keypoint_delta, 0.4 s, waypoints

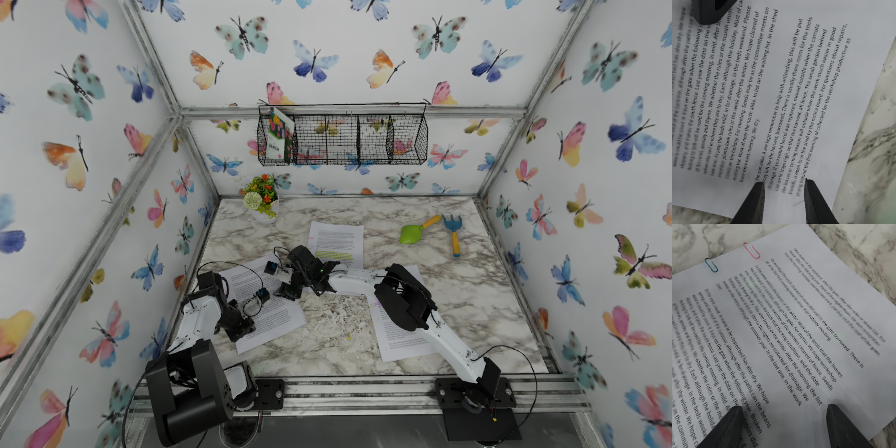R -192 875 439, -76 64 11, 13 -2 99, 60. L -259 845 294, 24 96 15, 64 -4 -77, 29. Camera 890, 0 78 63, 100 0 0

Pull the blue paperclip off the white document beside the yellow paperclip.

R506522497510510502510513493 L452489555490505482498502499
